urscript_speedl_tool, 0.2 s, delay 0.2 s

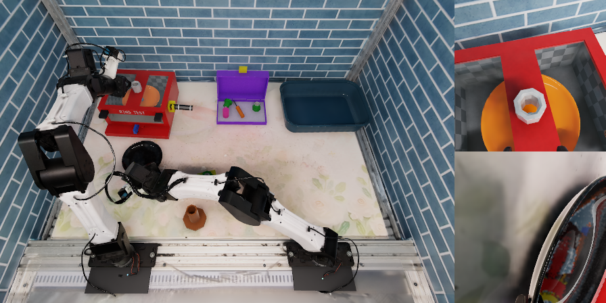R -275 815 396, -39 68 62, -39 -73 56, 4. L -359 629 655, 21 64 74, 96 0 -27, 29. Camera 833, 1 86 51, 100 -1 0

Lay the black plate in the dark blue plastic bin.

speedl(in_tool([-0.125, 0.035, -0.135, -0.03, -0.22, 0.25]), a=5) # right
rq_move(255) # right
speedl(in_tool([0.000, 0.000, 0.000, 0.00, 0.00, 0.00]), a=5) # left
rq_move(174) # left
